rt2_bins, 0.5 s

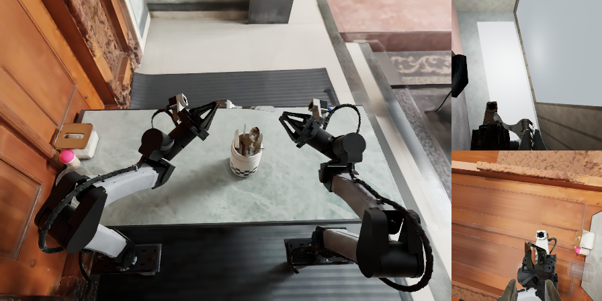R 310 -182 320, 54 82 21, 21 11 -97, 26. L 333 18 348, 55 -75 37, -21 30 93, 4. Camera -132 10 892, 51 -3 -86, -4 -100 1

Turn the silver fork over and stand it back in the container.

0 108 107 127 60 112 109 183 109 139 152 188 145 158 255
